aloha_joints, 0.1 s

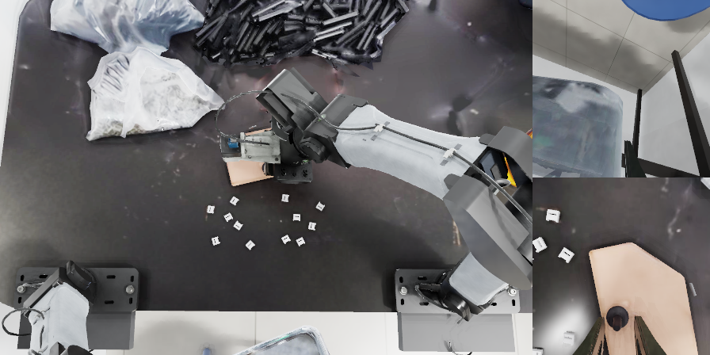R joints 48 104 59 -28 -17 -42, 212 -4 34, -3 40 -91, 100 5 -1, 28. L joints -133 121 76 -63 -19 18, -165 52 8, 43 -1 -90, -39 90 -20, 6. Camera 1 1 865, 22 0 -98, 1 -100 0
[-2.318, 2.115, 1.334, -1.100, -0.328, 0.321, 0.07, 0.834, 1.818, 1.029, -0.484, -0.297, -0.741, 0.30]

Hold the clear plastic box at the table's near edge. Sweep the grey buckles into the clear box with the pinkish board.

[-2.294, 2.164, 1.230, -0.969, -0.433, 0.516, 0.00, 0.835, 1.818, 1.029, -0.484, -0.298, -0.747, 0.04]
